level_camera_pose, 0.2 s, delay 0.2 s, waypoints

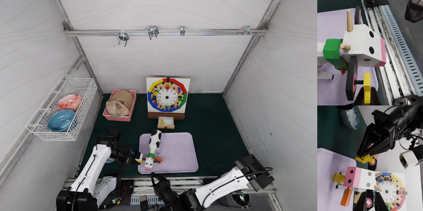R -26 690 137, -61 24 75, -7 -97 25, 14. L -110 734 211, 75 64 -14, -19 0 -98, 5. Camera 881, 0 77 64, 100 0 0
R493672284439524575493403525014 L473684303575564486481500402005

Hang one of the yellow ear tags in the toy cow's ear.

R493673284438523575494403524014 L473684304575565487482501402000
